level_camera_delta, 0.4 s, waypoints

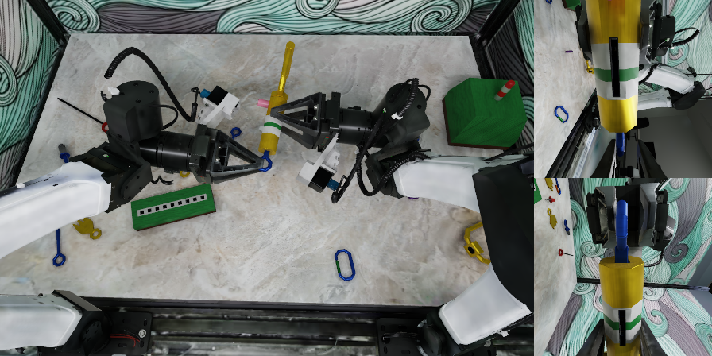R 12 467 325, -99 -7 11, 5 -99 -16, 28. L -27 472 244, 99 10 -14, 8 -98 -18, 19. Camera 698, -2 91 42, 100 2 0

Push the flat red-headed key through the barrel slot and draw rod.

R497500498499499500472 L447514519516488507501
